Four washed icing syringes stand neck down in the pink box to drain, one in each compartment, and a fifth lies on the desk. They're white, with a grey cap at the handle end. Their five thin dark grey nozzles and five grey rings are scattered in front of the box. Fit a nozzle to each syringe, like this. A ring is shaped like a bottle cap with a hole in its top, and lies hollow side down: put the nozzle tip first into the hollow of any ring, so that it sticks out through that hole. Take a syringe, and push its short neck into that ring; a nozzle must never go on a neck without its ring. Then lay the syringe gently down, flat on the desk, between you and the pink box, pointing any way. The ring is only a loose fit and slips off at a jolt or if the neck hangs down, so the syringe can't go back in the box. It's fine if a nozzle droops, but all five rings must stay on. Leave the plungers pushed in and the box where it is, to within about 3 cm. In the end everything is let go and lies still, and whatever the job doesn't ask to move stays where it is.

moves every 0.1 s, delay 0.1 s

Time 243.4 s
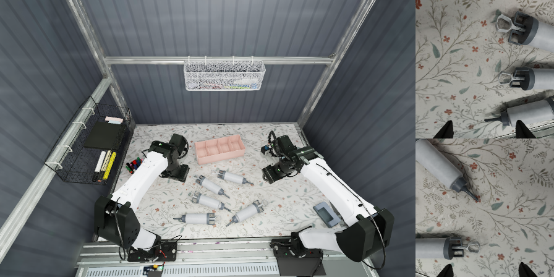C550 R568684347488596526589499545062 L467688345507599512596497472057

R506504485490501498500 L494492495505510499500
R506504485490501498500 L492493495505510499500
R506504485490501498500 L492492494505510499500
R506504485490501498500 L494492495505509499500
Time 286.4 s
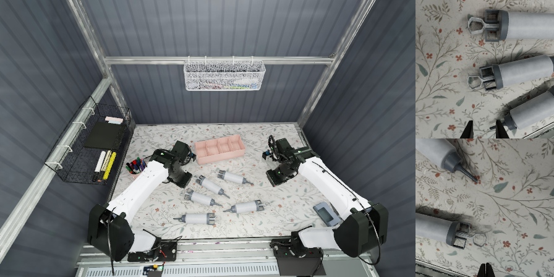C550 R570690342490599512592504540002 L471690342513598517585498448020

R503487504505498497500 L484489497499495501500
R503487505505499497500 L483488499499495501500
R503487505505499498500 L485489499499495501500
R503488505505499498500 L487489499499496501500
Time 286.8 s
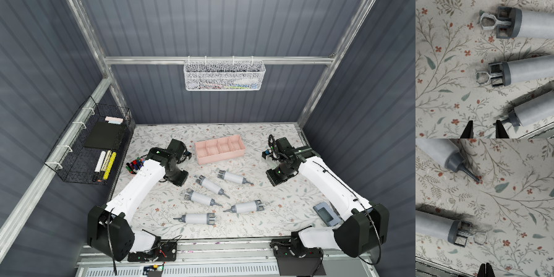C550 R570689341490599512591504541002 L468689342511598517588498452020

R503489505505499497500 L488490498499496501500
R504489505505499497500 L487490498499496501500
R503488505505499497500 L487490498499496501500
R504490505505500497500 L490491498
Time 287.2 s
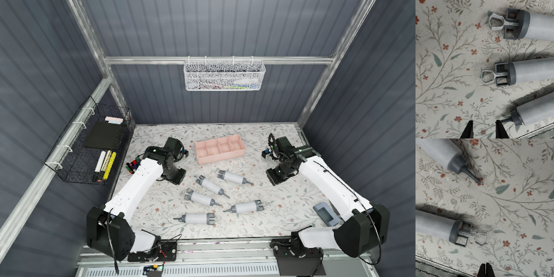C550 R569687342489599513590504543002 L465688343511598518590498456020

R504491504504500497500 L493493496
R505492504504500497500 L495494496
R505492504504500497500 L495494495
R505492504504500497500 L495494496
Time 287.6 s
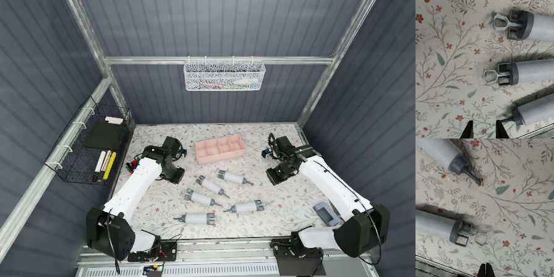C550 R569687342489598514590504543002 L464687344510598518590498457020

R505493504504500497500 L495494496
R504495502503500497500 L496494496
R504497501502500498500 L497496497
R503498500 L498498498
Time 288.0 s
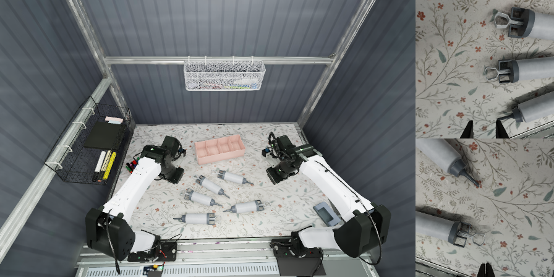C550 R570686343490598516590502543002 L463686343510598517591498458020

R502498501
hold
hold
hold
